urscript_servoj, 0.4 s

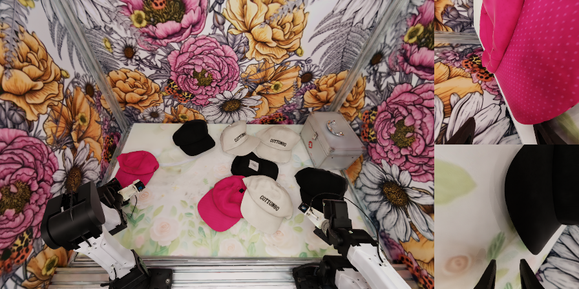R joints -3 43 13 -32 20 -53, 177 -370 36, 43 -37 -82, 58 -58 56, 27. L joints 33 105 20 60 11 89, 340 484 43, 85 32 -43, -36 -25 -90, 66. Camera -61 58 795, 64 -1 -76, -1 -100 0
servoj([-0.0437, 0.7480, 0.2253, -0.5499, 0.3538, -0.9302]) # right
rq_move(180) # right
servoj([0.5757, 1.8301, 0.3414, 1.0390, 0.1871, 1.5521]) # left
rq_move(75) # left

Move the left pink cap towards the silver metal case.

rq_move(179) # right
servoj([0.5744, 1.8403, 0.3376, 1.0591, 0.1850, 1.5534]) # left
rq_move(100) # left
